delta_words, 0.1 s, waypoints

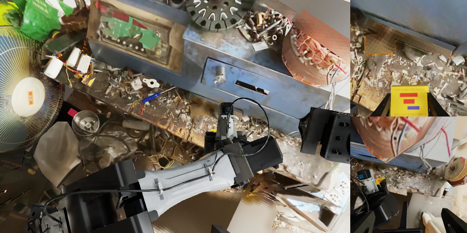R 261 403 97, 7 90 43, 99 1 -17, 92. L 124 678 147, 2 83 56, 100 -2 0, 46. Camera 708, 0 96 29, 100 0 0

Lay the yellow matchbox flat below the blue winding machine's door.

R right 0 L left 4 down 14 near 2 tipaway 2 tipleft 2 close 10
